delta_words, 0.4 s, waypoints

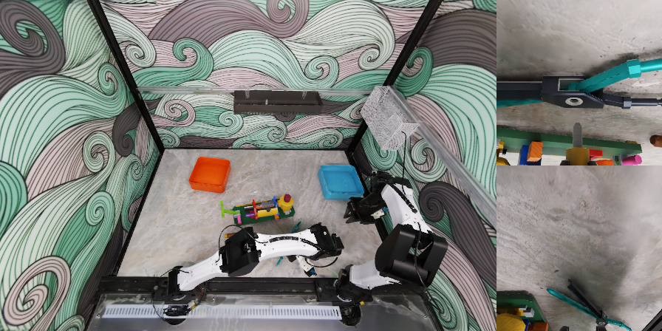R 400 750 358, -28 96 1, 10 4 -99, 18. L 157 815 287, -28 86 43, -83 1 -56, 13. Camera 887, 0 76 65, 100 -1 0

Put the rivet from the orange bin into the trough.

R right 1 near 1 tipaway 0 close 1 L right 1 down 13 away 4 tipright 1 close 13
